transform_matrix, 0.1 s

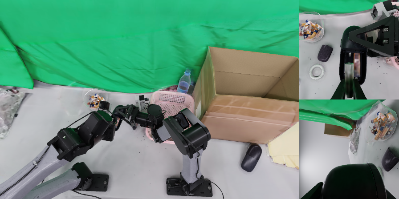R 293 100 137, 26 97 -5, 12 -8 -99, 77. L 201 129 194, 65 -15 -74, -16 -99 5, 13. Camera -109 -40 877, 55 0 -84, 4 -100 2
right matrix: 0.959 0.118 0.257 0.293 -0.249 -0.079 0.965 0.100 0.134 -0.990 -0.047 0.137; gripper: 0.077
left matrix: 0.740 -0.161 0.653 0.201 -0.084 -0.985 -0.148 0.129 0.667 0.055 -0.743 0.194; gripper: 0.013

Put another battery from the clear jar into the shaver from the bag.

right matrix: 0.959 0.118 0.257 0.293 -0.249 -0.080 0.965 0.100 0.135 -0.990 -0.047 0.137; gripper: 0.036
left matrix: 0.742 -0.167 0.649 0.208 -0.089 -0.985 -0.151 0.129 0.665 0.055 -0.745 0.189; gripper: 0.000
